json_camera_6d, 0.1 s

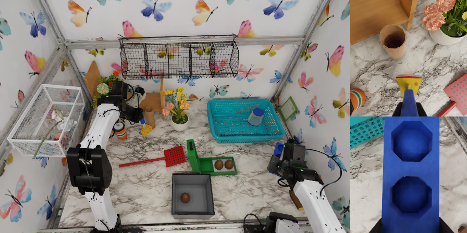R 441 208 834, 26 9 96, 90 35 -27, 50. L -163 0 905, 33 19 92, 88 29 -37, 14. Camera 886, -1 -65 -76
{"right": {"position": [0.441, 0.208, 0.834], "rotation": [0.357, -0.934, -0.008, 0.897, 0.346, -0.274], "gripper": 0.050}, "left": {"position": [-0.163, 0.000, 0.905], "rotation": [0.338, -0.938, 0.077, 0.882, 0.287, -0.375], "gripper": 0.014}}

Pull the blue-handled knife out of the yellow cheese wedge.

{"right": {"position": [0.417, 0.168, 0.820], "rotation": [0.330, -0.941, -0.078, 0.912, 0.339, -0.232], "gripper": 0.008}, "left": {"position": [-0.124, -0.016, 0.858], "rotation": [0.203, -0.979, -0.013, 0.863, 0.185, -0.470], "gripper": 0.000}}
